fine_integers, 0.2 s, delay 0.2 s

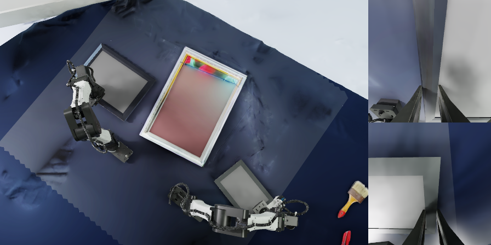R 178 -523 27, 1 3 -100, -25 -97 -3, 20. L 134 430 37, -5 -2 -100, 100 4 -5, 29. Camera 116 -121 1474, 13 10 -99, 60 -80 0
17832,-52290,2694,-30903,3952,-53,1987,13370,42968,3730,-21655,-22514,748,2936

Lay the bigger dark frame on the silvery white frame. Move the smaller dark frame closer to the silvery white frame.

17690,-52399,4043,-30986,4073,59,22,13986,43148,6217,-21768,-22633,86,0
